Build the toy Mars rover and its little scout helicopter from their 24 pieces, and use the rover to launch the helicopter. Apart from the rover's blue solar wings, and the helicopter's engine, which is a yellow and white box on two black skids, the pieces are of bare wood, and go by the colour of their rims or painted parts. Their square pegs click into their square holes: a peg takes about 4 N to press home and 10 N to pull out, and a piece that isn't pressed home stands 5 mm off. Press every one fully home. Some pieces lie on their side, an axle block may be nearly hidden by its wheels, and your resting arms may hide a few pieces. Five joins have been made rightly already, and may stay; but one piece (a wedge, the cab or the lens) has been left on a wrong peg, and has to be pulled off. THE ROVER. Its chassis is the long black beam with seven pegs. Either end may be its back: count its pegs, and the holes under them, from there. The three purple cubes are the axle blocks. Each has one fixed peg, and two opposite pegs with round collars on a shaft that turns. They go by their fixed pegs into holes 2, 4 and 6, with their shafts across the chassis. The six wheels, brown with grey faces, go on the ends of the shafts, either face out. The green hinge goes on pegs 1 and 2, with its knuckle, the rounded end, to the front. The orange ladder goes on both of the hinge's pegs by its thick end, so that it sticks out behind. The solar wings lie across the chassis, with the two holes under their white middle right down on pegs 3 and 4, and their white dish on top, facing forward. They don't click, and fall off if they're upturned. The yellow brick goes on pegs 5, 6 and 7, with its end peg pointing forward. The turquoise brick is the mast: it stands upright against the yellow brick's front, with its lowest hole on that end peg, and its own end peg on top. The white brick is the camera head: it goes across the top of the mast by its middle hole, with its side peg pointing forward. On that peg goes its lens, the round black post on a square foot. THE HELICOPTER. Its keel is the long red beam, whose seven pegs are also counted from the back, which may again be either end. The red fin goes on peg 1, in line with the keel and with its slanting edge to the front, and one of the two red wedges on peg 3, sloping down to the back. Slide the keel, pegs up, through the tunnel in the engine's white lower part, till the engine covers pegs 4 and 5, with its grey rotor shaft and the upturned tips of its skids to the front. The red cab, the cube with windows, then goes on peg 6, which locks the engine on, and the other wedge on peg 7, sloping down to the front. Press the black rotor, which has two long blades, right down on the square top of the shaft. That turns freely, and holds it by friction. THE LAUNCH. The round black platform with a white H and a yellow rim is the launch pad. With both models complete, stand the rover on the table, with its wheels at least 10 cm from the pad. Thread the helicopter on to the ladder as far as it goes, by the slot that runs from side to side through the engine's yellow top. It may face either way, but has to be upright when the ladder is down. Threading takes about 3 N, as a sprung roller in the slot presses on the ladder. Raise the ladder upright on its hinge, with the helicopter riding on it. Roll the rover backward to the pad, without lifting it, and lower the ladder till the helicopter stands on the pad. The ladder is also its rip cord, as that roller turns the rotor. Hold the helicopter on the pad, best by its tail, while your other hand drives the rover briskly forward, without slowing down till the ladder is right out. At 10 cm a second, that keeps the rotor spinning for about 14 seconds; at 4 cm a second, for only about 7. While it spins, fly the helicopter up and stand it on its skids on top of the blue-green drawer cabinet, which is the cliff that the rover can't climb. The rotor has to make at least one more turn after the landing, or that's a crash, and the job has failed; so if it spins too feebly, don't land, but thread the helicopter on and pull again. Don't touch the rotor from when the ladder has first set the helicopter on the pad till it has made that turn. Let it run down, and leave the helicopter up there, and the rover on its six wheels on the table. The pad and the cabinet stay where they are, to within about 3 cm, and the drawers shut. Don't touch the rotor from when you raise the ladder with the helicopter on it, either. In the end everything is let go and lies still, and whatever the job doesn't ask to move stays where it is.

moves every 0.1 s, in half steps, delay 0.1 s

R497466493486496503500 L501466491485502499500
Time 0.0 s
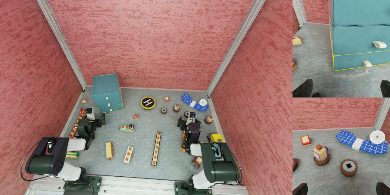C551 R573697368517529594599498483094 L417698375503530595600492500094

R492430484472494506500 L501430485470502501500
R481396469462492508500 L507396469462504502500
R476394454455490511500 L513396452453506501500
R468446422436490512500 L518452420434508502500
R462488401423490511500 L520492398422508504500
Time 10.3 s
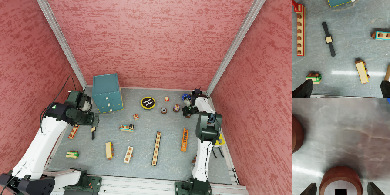C551 R583721389496598517597500523071 L424662340501593536600501495094

hold
R502498499500500500460
R502498499500498500460
R502498499500498500460
R502498499500498500460
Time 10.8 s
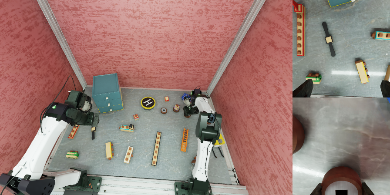C551 R583721389496598517597500523051 L424662340501593536600501495094

R500498500500500500460
hold
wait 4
R500478500
R502456499
R513414495503506501490
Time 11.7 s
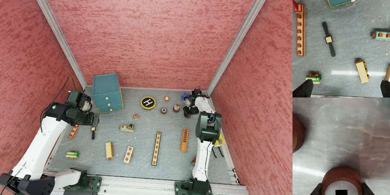C551 R583721388495599516597501523051 L424662340501593536600501495094

R525380492503512501490
R550372474503518501490
R578370457504524500490
R589398442502526499490
R590416444502524499490
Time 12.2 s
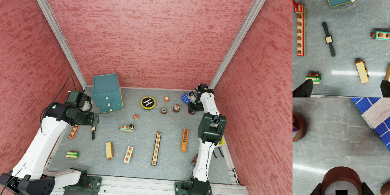C551 R593705384496599514599502514051 L424662340501593536600501495094

R579430454506520498490
R574446458507516497490
R573452461509514496490
R568460461507512497490
R551466472507508497490
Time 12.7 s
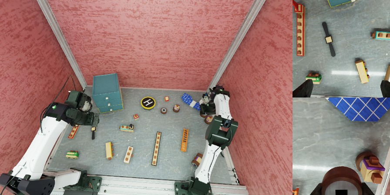C551 R609701376498599513600502500051 L424662340501593536600501495094

R539476478507508497490
R530482482509508496490
R527482487509508496490
R531476490511508496490
R529470497513508495490
